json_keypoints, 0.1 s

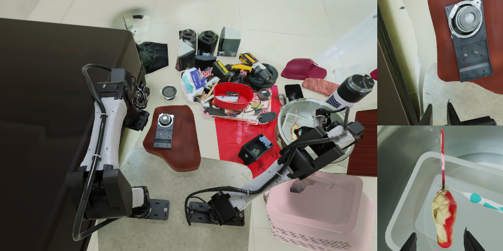R 362 -510 86, 61 19 -77, 1 -97 -24, 48. L 254 160 257, 18 -6 -98, -26 -97 1, 14. Camera -96 -40 917, 48 3 -88, 7 -100 0
{"right": {"points": [288.5, -533.0, 178.5, 361.2, -476.8, 94.3, 361.9, -542.6, 78.2]}, "left": {"points": [231.5, 167.2, 375.0, 249.2, 144.0, 257.4, 258.1, 176.8, 257.2]}}

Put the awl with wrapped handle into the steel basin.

{"right": {"points": [280.7, -537.1, 262.7, 356.4, -485.4, 178.4, 358.8, -551.1, 166.7]}, "left": {"points": [231.7, 167.3, 375.1, 249.3, 144.3, 257.5, 258.0, 176.6, 257.2]}}
